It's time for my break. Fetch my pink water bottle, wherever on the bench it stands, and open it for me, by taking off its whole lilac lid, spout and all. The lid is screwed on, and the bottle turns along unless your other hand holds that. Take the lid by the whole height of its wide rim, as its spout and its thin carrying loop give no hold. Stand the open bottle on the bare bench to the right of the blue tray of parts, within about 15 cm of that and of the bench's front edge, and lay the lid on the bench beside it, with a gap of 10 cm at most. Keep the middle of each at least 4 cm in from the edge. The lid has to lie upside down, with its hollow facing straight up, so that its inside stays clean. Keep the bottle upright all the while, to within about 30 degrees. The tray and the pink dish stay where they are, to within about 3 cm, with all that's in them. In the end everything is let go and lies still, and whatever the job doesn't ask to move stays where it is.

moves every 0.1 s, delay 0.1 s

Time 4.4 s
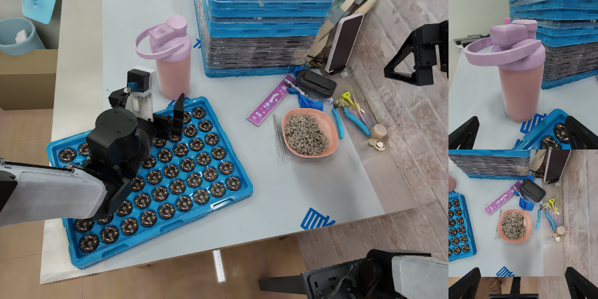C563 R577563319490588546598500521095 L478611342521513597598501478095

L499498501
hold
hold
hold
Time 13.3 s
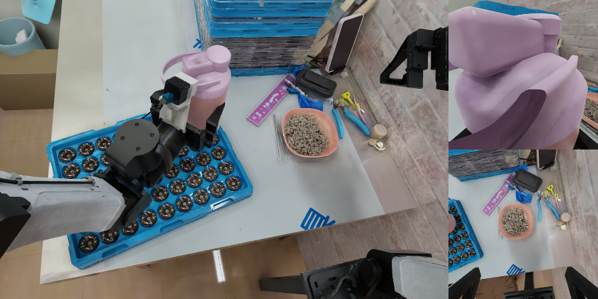C563 R579568317493591542600509498095 L505601330550501586586502450082

R504505493498519506500 L530486473502502498490
R504505493498520506500 L531487475502501498490
R504504492498520505500 L531487477502501498490
R504504493497520505500 L532488480
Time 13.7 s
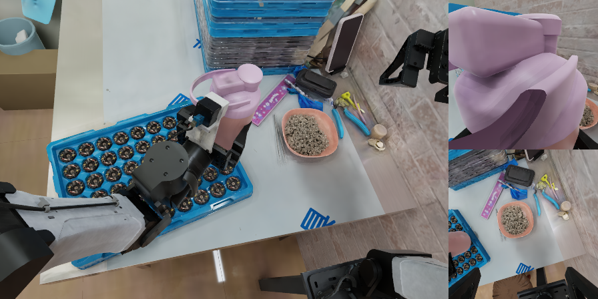C563 R579570316495592540598513482095 L516600322554500584584502446082

R504505492497520505500 L533493480501500499490
R504506491497520506500 L533500480500501501490
R504508490496519506500 L533509480498501502490
R505506490496519506500 L534514481497501504490
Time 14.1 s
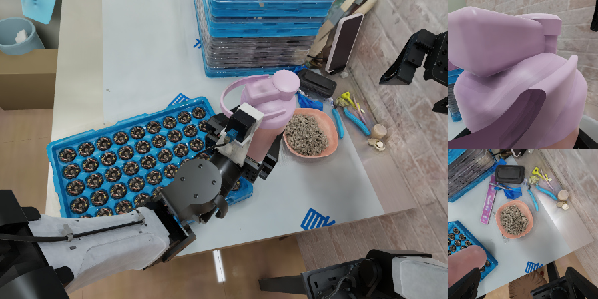C563 R580572315497593537592518464095 L528594314557494582582500443082

R505505490496520505500 L534515481497501505490
R505506489496520505500 L535513480497501505490
R506507489496520505500 L535513480498501505490
R506507489496520505500 L535513480498501505490
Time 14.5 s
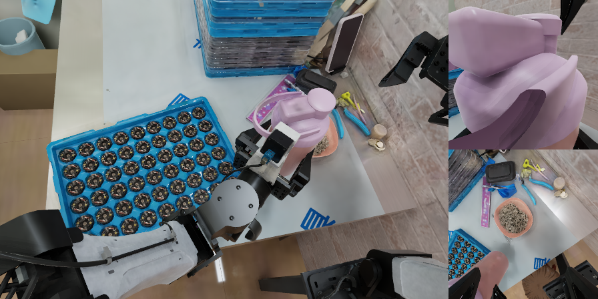C563 R580574313497594534583521449095 L541594307560493580580499440082

R507507489496521505500 L535516480498502506490
R507507489496521505500 L535518480497502506490
R507507488496520505500 L533519481497502506490
R507508487495523506500 L530528483498501506490
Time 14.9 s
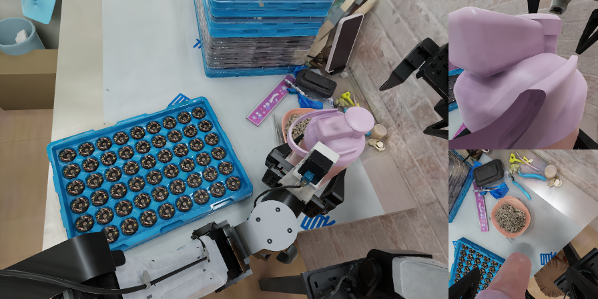C563 R581577312498595530572523434095 L554594300563493577577499436082

R507509486494525507500 L527537484498501506490
R502511484493527508500 L516546491498500507490
R496513481492528508500 L506549496498499506490
R482513477491525506500 L499539500499498504490
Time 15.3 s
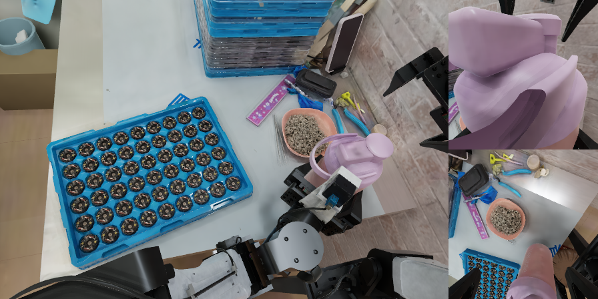C563 R583580309498597525553522418095 L563604295566496575575500434082

R471512474490522504500 L497526502
R475508478492516502500 L497510502
R480508479492516501500 L498502501502499498490
R484508480493516499500 L498502501
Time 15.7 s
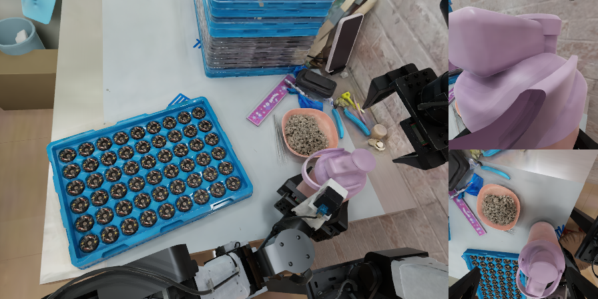C563 R573584304496598518539518409095 L563614294565499576576502435082

R482508479492514499500 L498507501
R489505483494511498500 L498509501
R494504485495511498500 L497509501
R495505486495509497500 L497506501
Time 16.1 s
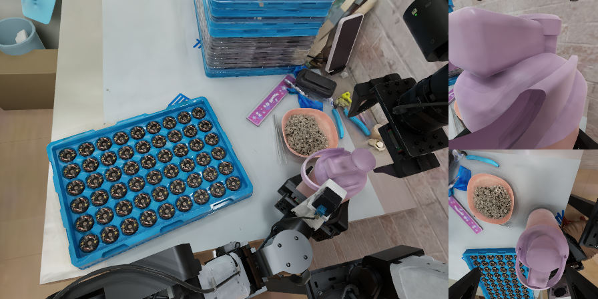C563 R567586300496599514529514405095 L563614294565497576576501435082

R494506486494508497500 L497504501
R496505487494507497500 L498504500
R498505489494507497500 L497504501
R499506489494506497500 L497505501
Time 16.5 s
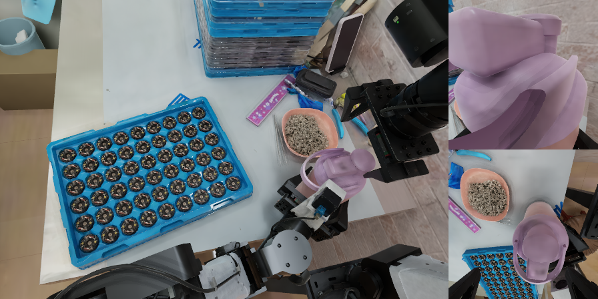C563 R563587298496599512524512404095 L563614294565497576576501435082

R498506489494505497500 L498505500
R498506489495504497500 L498505500
R499505489495503497500 L498505500
R501504491495503497500 L498504500
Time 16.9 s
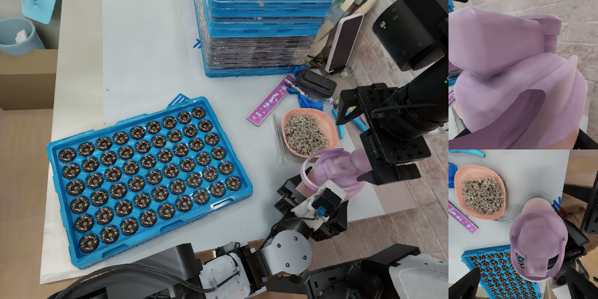C563 R560588297496599509520510403095 L563615295565497576576502435082

R503503492496502497500 L498503500
R504503493496502497500 L498503500
R504503493496501497500 L498503500
R504503493496501497500 L499503500
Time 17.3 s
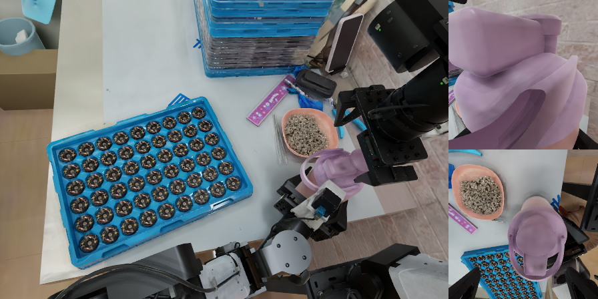C563 R560588297496600509519510402095 L563615294565497576576502435082

R505503493496500497500 L499503500
R504502493497500497500 L499503500
R504502495498500497500 L499503500
R503501497 L500503500
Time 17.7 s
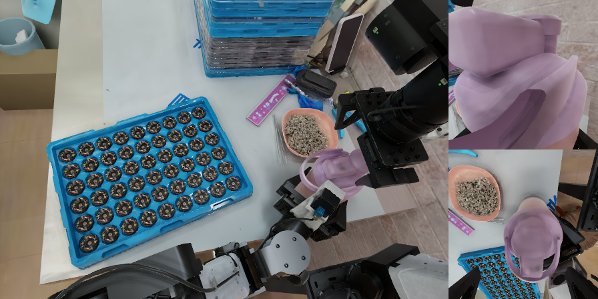C563 R561588296498600507519507402095 L563615294565497576576502435082

R503500499 L500503500
L500503500
L500503500
L500503500
